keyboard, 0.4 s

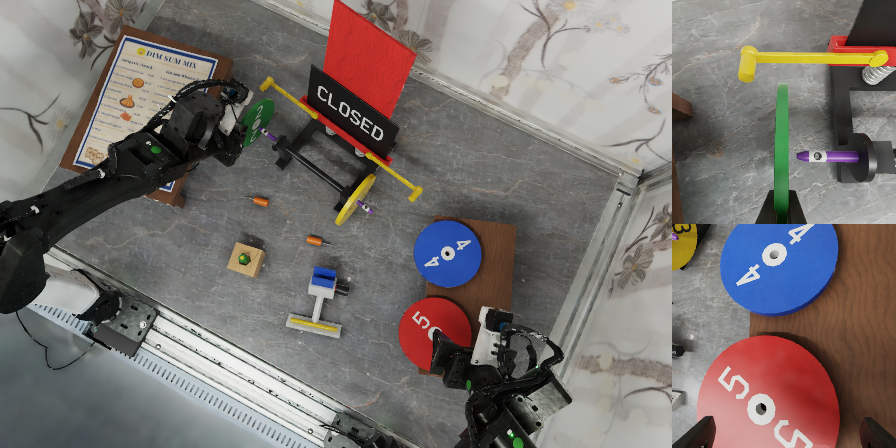R 214 871 -48, -9 80 59, 97 21 -13, 88. L -192 904 353, 40 76 51, 79 -1 -61, 7. Camera 1022, -1 98 18, 100 1 0

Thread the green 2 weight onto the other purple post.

L> d4 s4 x7
